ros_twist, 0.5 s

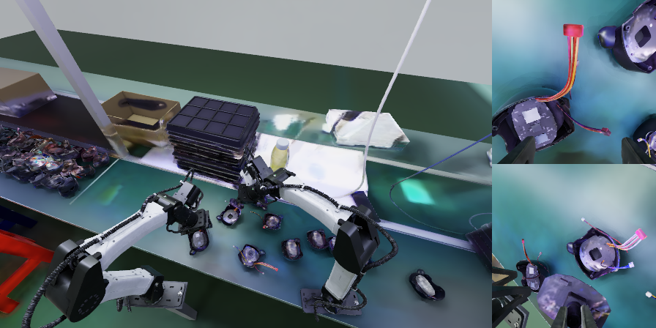R 297 24 172, 17 54 -82, 30 -82 -48, 11. L 212 169 94, 14 -31 -94, 15 -93 33, 66. Camera -118 -3 831, 68 1 -73, 4 -100 2

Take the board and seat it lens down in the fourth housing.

right_twist: {linear: {x: -0.007, y: -0.035, z: -0.021}, angular: {x: 0.55, y: 0.32, z: -0.33}}
right_gripper: {position: 0.000}
left_twist: {linear: {x: 0.035, y: -0.050, z: 0.034}, angular: {x: -0.52, y: -0.31, z: -0.34}}
left_gripper: {position: 0.066}
